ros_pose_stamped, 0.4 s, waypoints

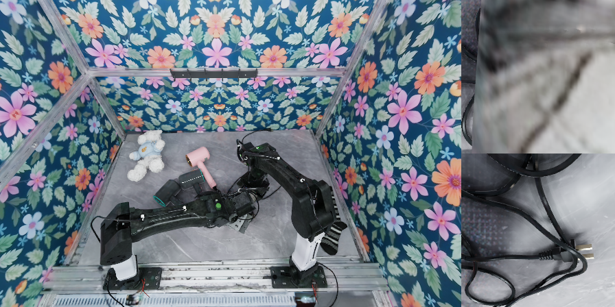R 281 -139 118, -15 11 -98, -59 -81 0, 71. L 195 -72 122, 38 -23 -90, -56 -83 -2, 95. Camera -109 -48 883, 62 -1 -78, -1 -100 1
right_pose: {position: {x: 0.2806, y: -0.1391, z: 0.1178}, orientation: {x: -0.947, y: 0.308, z: 0.087, w: 0.027}}
right_gripper: {position: 0.0714}
left_pose: {position: {x: 0.1953, y: -0.0720, z: 0.1221}, orientation: {x: 0.931, y: -0.288, z: 0.219, w: 0.057}}
left_gripper: {position: 0.0953}

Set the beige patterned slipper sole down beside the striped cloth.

right_pose: {position: {x: 0.3127, y: -0.1673, z: 0.1169}, orientation: {x: -0.949, y: 0.304, z: 0.080, w: 0.024}}
right_gripper: {position: 0.0651}
left_pose: {position: {x: 0.1786, y: -0.0484, z: 0.1632}, orientation: {x: 0.953, y: -0.197, z: 0.225, w: 0.042}}
left_gripper: {position: 0.0897}
